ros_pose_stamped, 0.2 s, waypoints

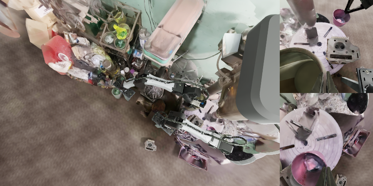R 137 -525 661, 43 -22 -88, -65 -75 -14, 4. L 208 -308 694, 5 -77 -64, -100 -5 0, 7. Camera -171 -114 1680, 19 17 -97, 67 -74 0
right_pose: {position: {x: 0.1373, y: -0.5254, z: 0.6608}, orientation: {x: 0.901, y: -0.356, z: 0.248, w: 0.023}}
right_gripper: {position: 0.0038}
left_pose: {position: {x: 0.2079, y: -0.3077, z: 0.6939}, orientation: {x: 0.657, y: -0.623, z: 0.309, w: 0.290}}
left_gripper: {position: 0.0070}

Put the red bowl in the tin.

right_pose: {position: {x: 0.1384, y: -0.5287, z: 0.6734}, orientation: {x: 0.898, y: -0.348, z: 0.263, w: 0.047}}
right_gripper: {position: 0.0000}
left_pose: {position: {x: 0.2035, y: -0.3089, z: 0.6832}, orientation: {x: 0.650, y: -0.634, z: 0.288, w: 0.305}}
left_gripper: {position: 0.0000}
